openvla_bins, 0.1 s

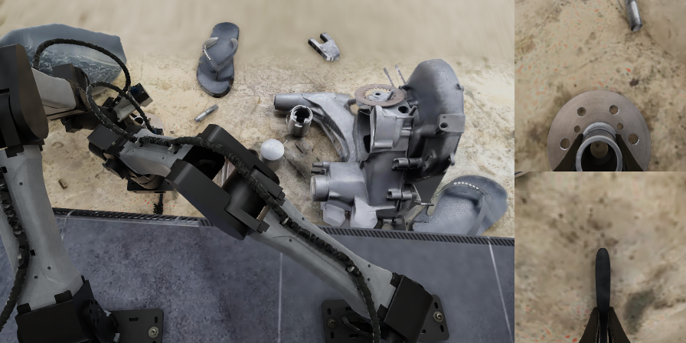R -232 33 811, -3 26 97, 100 0 3, 10. L -301 -117 861, 46 2 89, 54 79 -30, 30. Camera 775, 3 -41 -91

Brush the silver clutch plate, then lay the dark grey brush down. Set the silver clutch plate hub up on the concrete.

127 128 129 128 128 128 0 128 128 128 128 128 128 0
